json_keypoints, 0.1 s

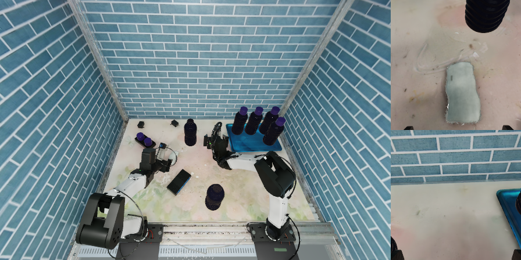R 477 -65 128, 95 -3 -32, -3 -100 0, 93. L 344 222 90, 72 -30 -63, -38 -92 0, 72. Camera -115 70 882, 65 -2 -76, -1 -100 2
{"right": {"points": [363.9, -62.0, 167.4, 479.1, -8.7, 128.6, 475.6, -122.1, 128.3]}, "left": {"points": [257.5, 258.0, 165.1, 326.1, 179.3, 90.1, 361.5, 264.4, 89.7]}}

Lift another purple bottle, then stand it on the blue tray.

{"right": {"points": [346.4, -39.0, 158.0, 449.3, 36.1, 120.4, 468.6, -76.1, 121.5]}, "left": {"points": [257.5, 258.0, 165.1, 326.0, 179.1, 90.1, 361.5, 264.4, 89.7]}}
